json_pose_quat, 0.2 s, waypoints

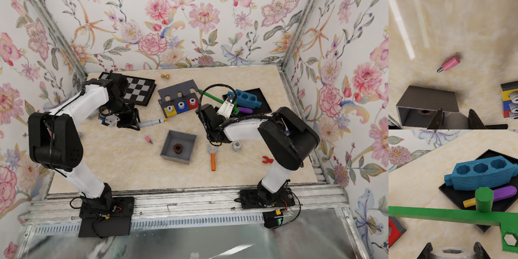R 357 -176 104, 82 -34 -46, -48 -84 -24, 41. L 302 193 115, 0 -28 -96, 100 -1 1, 27. Camera -183 -39 834, 53 0 -85, -5 -100 -3
{"right": {"position": [0.357, -0.176, 0.104], "rotation": [0.029, 0.808, -0.279, 0.518], "gripper": 0.041}, "left": {"position": [0.302, 0.193, 0.115], "rotation": [0.104, 0.705, 0.694, -0.099], "gripper": 0.027}}

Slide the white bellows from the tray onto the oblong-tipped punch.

{"right": {"position": [0.355, -0.178, 0.115], "rotation": [0.021, 0.799, -0.287, 0.528], "gripper": 0.000}, "left": {"position": [0.301, 0.193, 0.115], "rotation": [0.103, 0.705, 0.695, -0.100], "gripper": 0.000}}
